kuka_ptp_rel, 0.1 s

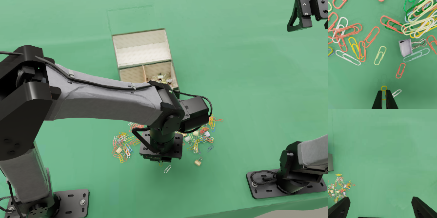R joints -13 77 98 -85 -6 -12, 273 -352 297, 45 3 -90, 1 -100 -2, 92. L joints -73 105 68 -55 2 -61, 92 15 25, -3 3 -100, -20 -98 -2, 7. Camera -151 33 622, 56 -6 -82, -10 -99 0

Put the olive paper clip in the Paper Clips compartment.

L: PTP_REL {A1 -0.07, A2 0.18, A3 0.06, A4 -0.08, A5 0.02, A6 -0.09}
L: GRIP(2.5)
